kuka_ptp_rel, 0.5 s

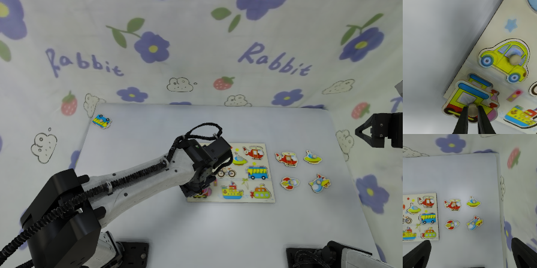R joints -13 77 98 -83 -6 -10, 277 -356 303, 47 -1 -88, -2 -100 0, 94. L joints -50 102 70 -59 0 -83, 203 71 54, 0 1 -100, 55 -84 -1, 12. Camera 56 50 678, 48 1 -88, 3 -100 0

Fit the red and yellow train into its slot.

L: PTP_REL {A1 -0.01, A2 0.21, A3 -0.05, A4 0.27, A5 -0.01, A6 0.01}
L: GRIP(0.0)
